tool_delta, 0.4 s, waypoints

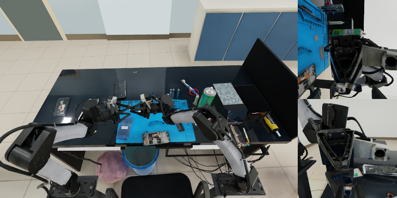R -106 649 464, -98 -14 -15, -15 1 99, 13. L -126 645 452, 93 13 34, 14 -99 0, 60. Camera 821, -2 77 64, 100 2 0

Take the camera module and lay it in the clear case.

R498500500500500500497 L503502506499501501495
